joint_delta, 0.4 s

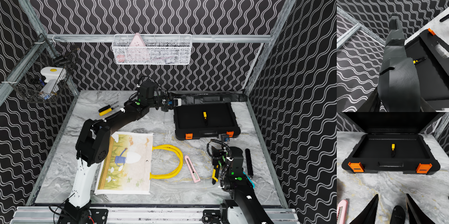R joints 0 46 12 6 -5 -2, 286 -291 96, 87 8 -49, 9 -100 -1, 45. L joints -30 130 106 6 39 60, 491 -107 213, 31 -92 -24, -68 -4 -73, 39. Camera -129 -58 891, 62 1 -78, 1 -100 0

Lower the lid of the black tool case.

R500500500501500500501 L478455353616461550461
